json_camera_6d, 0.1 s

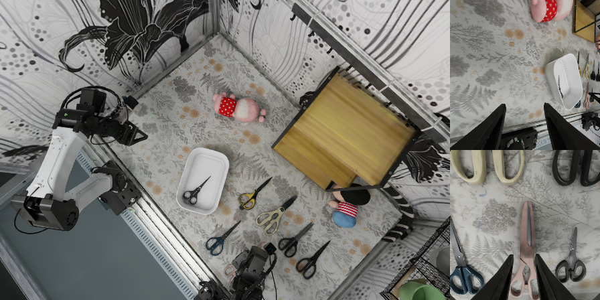R 93 406 900, 16 7 98, 66 73 -16, 37. L -305 -62 861, 55 9 83, 70 48 -53, 58. Camera 997, 0 -19 -98
{"right": {"position": [0.093, 0.406, 0.900], "rotation": [0.733, -0.676, -0.074, 0.661, 0.733, -0.159], "gripper": 0.037}, "left": {"position": [-0.305, -0.062, 0.861], "rotation": [0.444, -0.874, -0.200, 0.704, 0.478, -0.525], "gripper": 0.058}}

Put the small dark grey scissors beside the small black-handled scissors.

{"right": {"position": [0.090, 0.399, 0.857], "rotation": [0.735, -0.675, -0.058, 0.661, 0.734, -0.158], "gripper": 0.036}, "left": {"position": [-0.305, -0.061, 0.861], "rotation": [0.443, -0.874, -0.199, 0.705, 0.477, -0.525], "gripper": 0.059}}
